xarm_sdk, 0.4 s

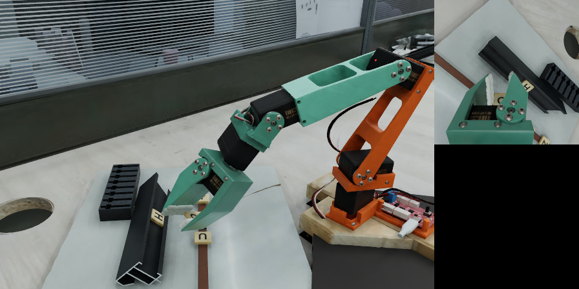R 168 70 65, 55 21 -81, 76 -53 38, 16. Camera 53 400 298, 21 -88 -42, -97 -23 -1
arm.set_servo_cartesian([168.1, 69.9, 64.9, 155.0, -26.7, 66.7])
arm.set_gripper_position(167)

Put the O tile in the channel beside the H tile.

arm.set_servo_cartesian([180.3, 51.7, 73.8, 154.2, -37.0, 54.8])
arm.set_gripper_position(20)
